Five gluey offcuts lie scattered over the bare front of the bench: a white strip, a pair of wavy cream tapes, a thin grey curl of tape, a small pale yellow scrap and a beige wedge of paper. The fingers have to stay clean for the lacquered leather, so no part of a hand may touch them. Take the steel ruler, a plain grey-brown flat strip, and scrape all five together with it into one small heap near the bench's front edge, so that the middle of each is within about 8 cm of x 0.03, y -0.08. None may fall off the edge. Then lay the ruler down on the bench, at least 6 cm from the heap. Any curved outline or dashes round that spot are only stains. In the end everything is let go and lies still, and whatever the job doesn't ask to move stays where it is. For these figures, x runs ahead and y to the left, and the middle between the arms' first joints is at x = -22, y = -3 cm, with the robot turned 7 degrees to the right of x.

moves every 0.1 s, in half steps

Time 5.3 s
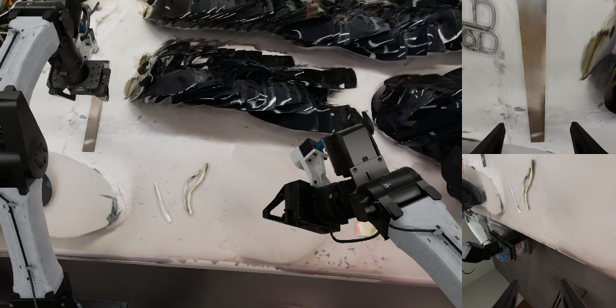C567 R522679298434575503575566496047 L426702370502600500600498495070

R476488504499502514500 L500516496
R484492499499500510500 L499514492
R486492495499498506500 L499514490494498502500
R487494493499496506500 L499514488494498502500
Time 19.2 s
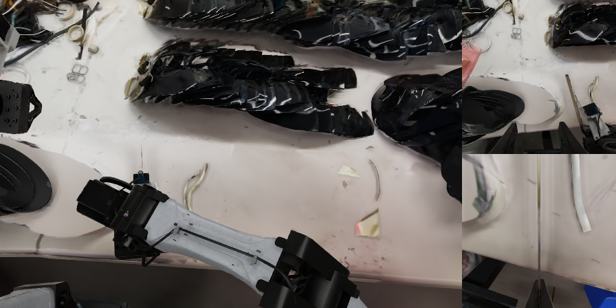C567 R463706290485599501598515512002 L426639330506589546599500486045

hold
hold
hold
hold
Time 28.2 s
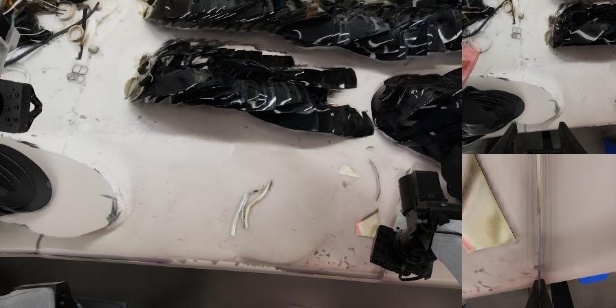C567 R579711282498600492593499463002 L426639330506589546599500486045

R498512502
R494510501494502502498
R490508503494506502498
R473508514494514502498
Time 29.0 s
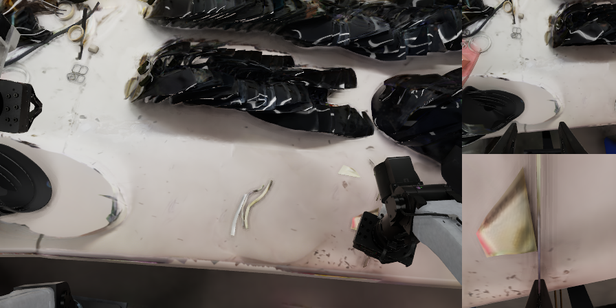C567 R571711289497600491590498457002 L426639330506589546599500486045

R443504535496494504498
R454506522496482502498
R459510513496472502498
R460508505496466500498
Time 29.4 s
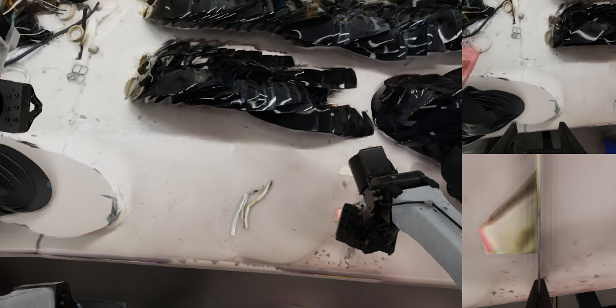C567 R564711292497599490594499466002 L426639330506589546599500486045

R462512501496462500498
R458510498494460501498
R457506494494460501498
R455500490494460501498
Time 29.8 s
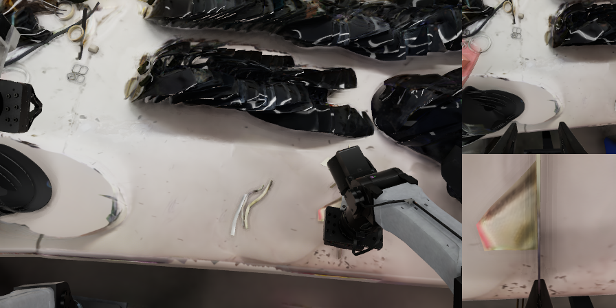C567 R557711292499599490599499485002 L426639330506589546599500486045

R455498486494462501498
R457502486494462501498
R459506485494464499498
R458510483494464499498
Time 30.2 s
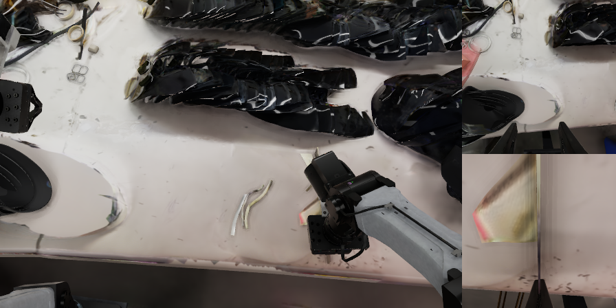C567 R551711290501599489600500505002 L426639330506589546599500486045

R458512481494464499498
R458514479494464497498
R458510479494464497498
R460510481494466497498
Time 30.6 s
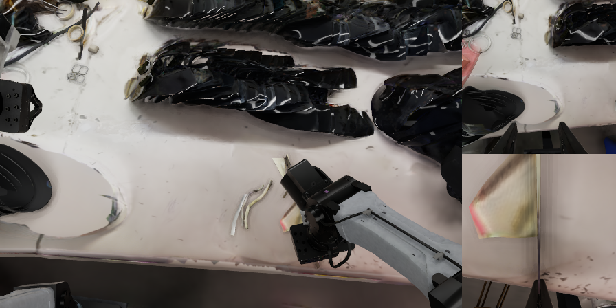C567 R544711287504599489597499523002 L426639330506589546599500486045

R466508483492470497498
R473508484494476499498
R481510488494484499498
R483514487494486499498
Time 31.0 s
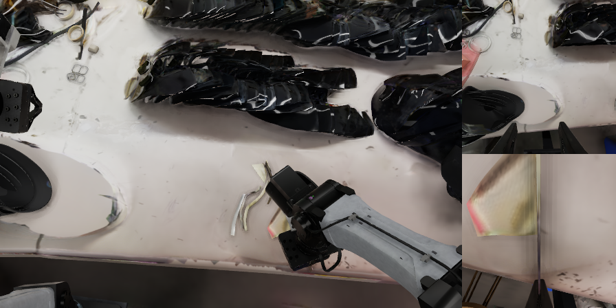C567 R540711286505599489594499534002 L426639330506589546599500486045

R483512489494486497498
R481512488494484497498
R479512486494484497498
R483514487494486497498
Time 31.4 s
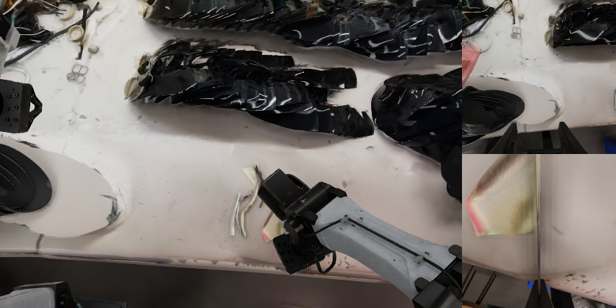C567 R538711285506599489591499540002 L426639330506589546599500486045

R485516487492488497498
R491516491492492499498
R493516491492494499498
R495514492494496499498
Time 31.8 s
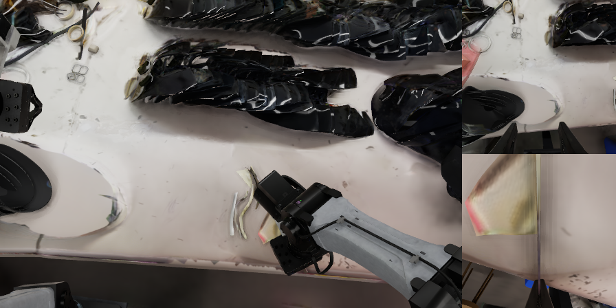C567 R537711285507599489590499543002 L426639330506589546599500486045

R495514492494498499498
R500500500500500500498
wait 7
R504498502
R506496503
R513488507
R517482507
R527476508497506508498
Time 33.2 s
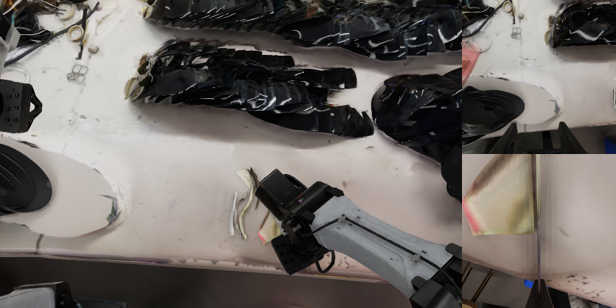C567 R538711285506599488590499544002 L426639330506589546599500486045

R535472509493512515498
R557474511489526535498
R575482508482534550498
R585488505481540564498
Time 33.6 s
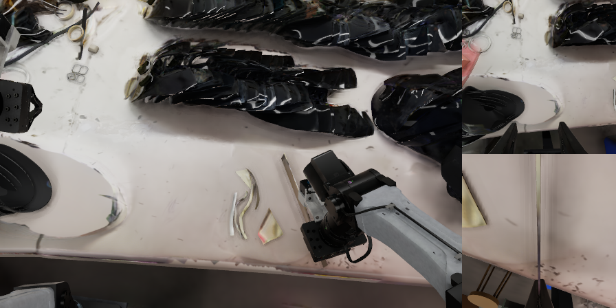C567 R550709288488598483595516525002 L426639330506589546599500486045

R577490510484538572498
R563494511490532577498
R553500512496528577498
R528510500497516560498
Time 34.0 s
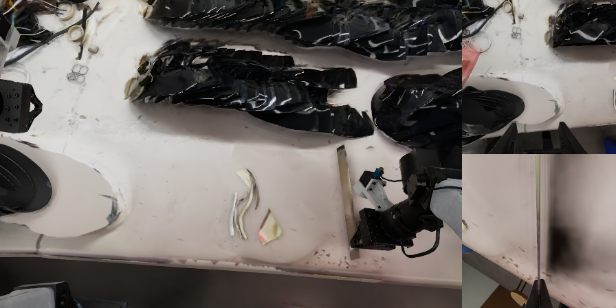C567 R565710292453587487588547499002 L426639330506589546599500486045

R505510494500506546498
R485504491503496530498
R485502491502496518498
R489502491499498512498
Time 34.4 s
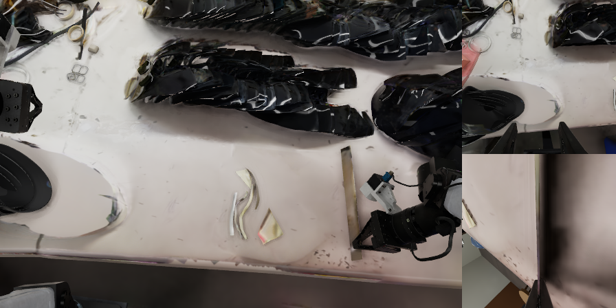C567 R565711292442580488581559499002 L426639330506589546599500486045

R493502493499500508498
R496502494499500506498
R496502494
R496502494
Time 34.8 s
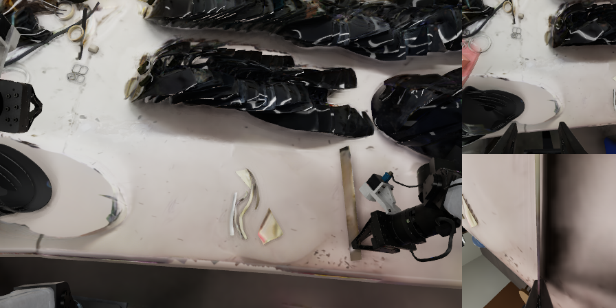C567 R564711291440579488580560500002 L426639330506589546599500486045

R498502494
R498502494
R500500496
hold
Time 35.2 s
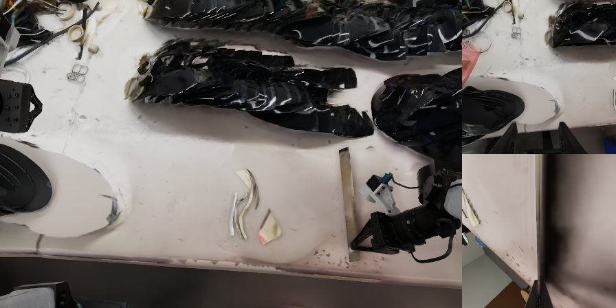C567 R564711291439578488579562499002 L426639330506589546599500486045

hold
hold
R502500498498500498514
R502500498498500498512
R502500498498500498510
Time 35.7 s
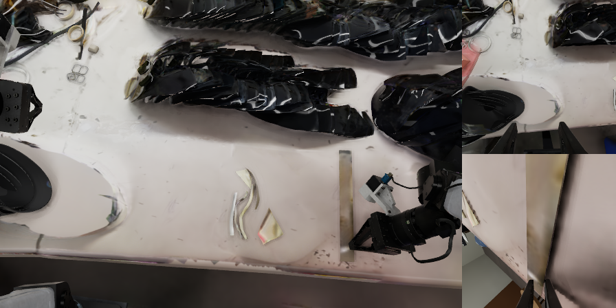C567 R564712291439578488579561499014 L426639330506589546599500486045

hold
hold
hold
R504494500
R506488501
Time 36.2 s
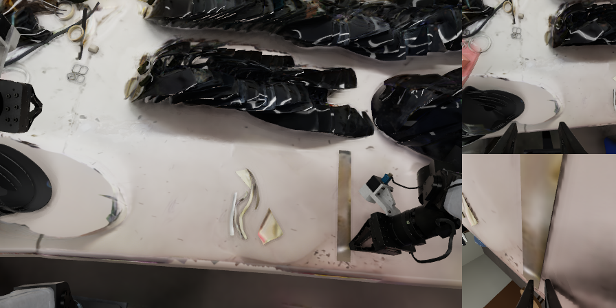C567 R564712291439579487579561499014 L426639330506589546599500486045

R518474504
R529460510
R542438517506502498500
R545420514509500493500
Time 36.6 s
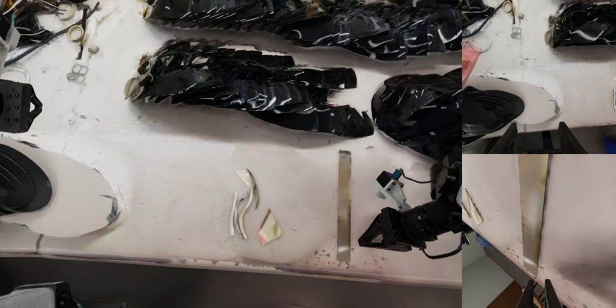C567 R569707292440579488580561497014 L426639330506589546599500486045

R554384518522502480500
R560352521534504469500
R562334525539508461540
R560332523539514457540
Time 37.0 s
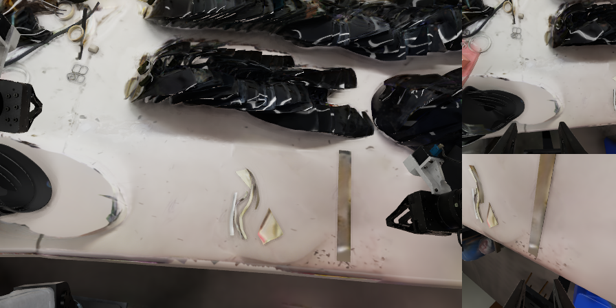C567 R579685298453588507588546506042 L426639330506589546599500486045

R553350516533518457528
R551364512529522459507
R539408507518518472500
R526442504510516481500
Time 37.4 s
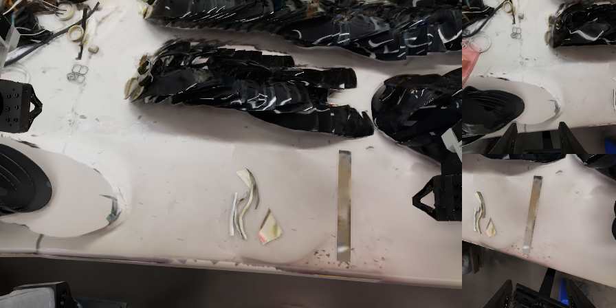C567 R585666301471593523596528506059 L426639330506589546599500486045

R516476501503512492500
R510484501503508494500
R509482507508506495500
R509482509510506495500
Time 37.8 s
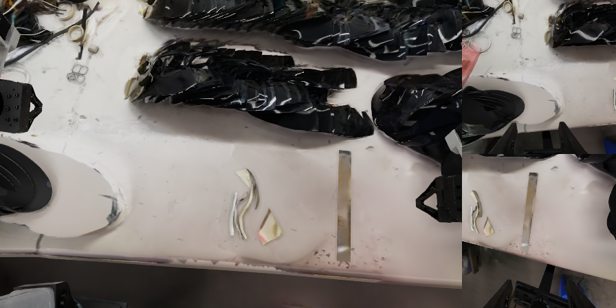C567 R586666300473594521596527504059 L426639330506589546599500486045

R507482511510504495500
R507480511510504495500
R507482509510504495500
R504484506508504497500
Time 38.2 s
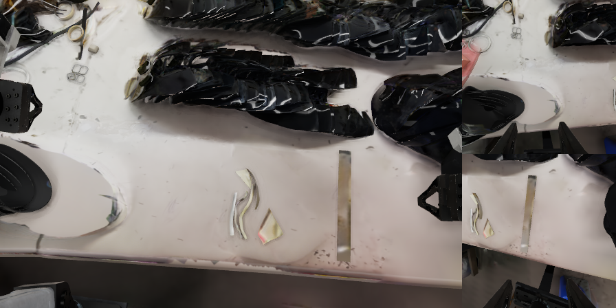C567 R586664300474594523597526503059 L426639330506589546599500486045

R502492504
R502496506
R502500506
R500500504
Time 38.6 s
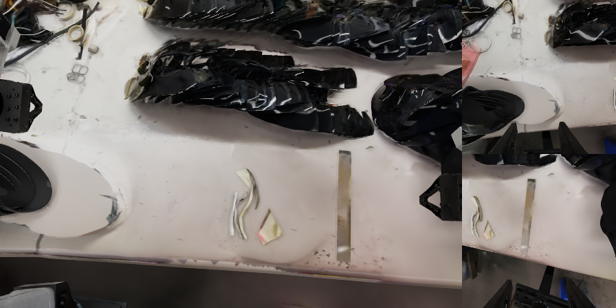C567 R586663300475593525597525502059 L426639330506589546599500486045

R500502504
hold
hold
hold
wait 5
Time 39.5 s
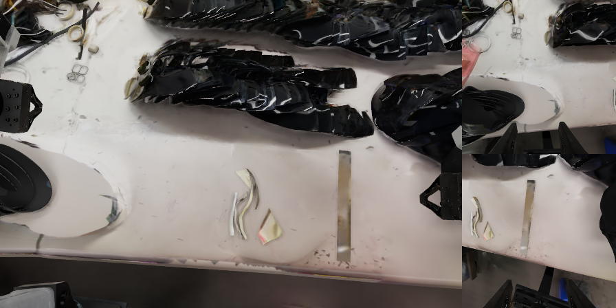C567 R587663301475593526597525502059 L426639330506589546599500486045

hold
hold
hold
hold
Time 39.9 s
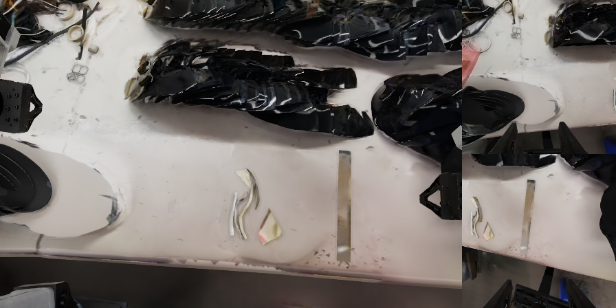C567 R587664301475593525597525502059 L426639330506589546599500486045

hold
hold
